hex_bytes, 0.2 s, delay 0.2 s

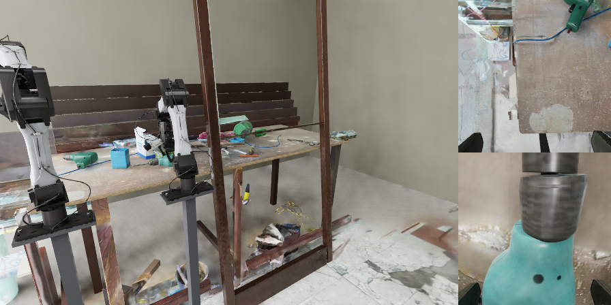R -315 400 1201, 1 100 1, -54 0 84, 92. L -719 140 877, -24 88 42, 86 -1 52, 92. Camera 444, 0 30 96, 100 0 0

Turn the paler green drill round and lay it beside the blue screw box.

8048098427F08017FF0A5800800800800800800000
